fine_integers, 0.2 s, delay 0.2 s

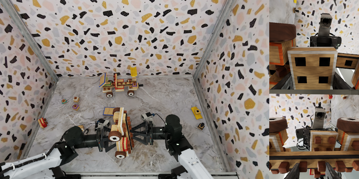R 157 -81 256, 2 100 -5, -15 -5 -99, 45. L 146 -7 229, 10 -99 -4, 22 -2 98, 63. Camera -118 -107 907, 63 2 -77, 0 -100 -3
15696,-8066,25579,-16171,1395,1007,4517,14603,-717,22935,15941,2578,-894,6288

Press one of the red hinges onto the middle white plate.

15695,-8066,25580,-16159,1410,1010,0,14918,-1060,25242,15353,2200,-400,2210
